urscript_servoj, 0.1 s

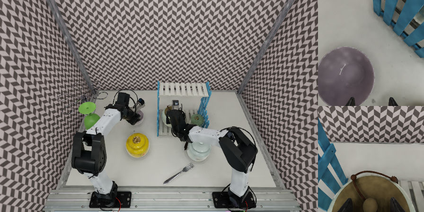R joints 43 110 67 17 36 17, 448 -18 142, 93 7 -36, 7 -100 1, 45. L joints -9 99 76 -37 15 32, 415 200 118, 43 -33 -84, -68 -73 -6, 40. Camera -130 65 882, 64 0 -77, 0 -100 0
servoj([0.7425, 1.9219, 1.1753, 0.2937, 0.6329, 0.2915]) # right
rq_move(133) # right
servoj([-0.1492, 1.7197, 1.3191, -0.6532, 0.2600, 0.5542]) # left
rq_move(146) # left

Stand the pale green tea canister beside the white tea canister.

servoj([0.7358, 1.9310, 1.1745, 0.3128, 0.6102, 0.2730]) # right
rq_move(134) # right
rq_move(147) # left
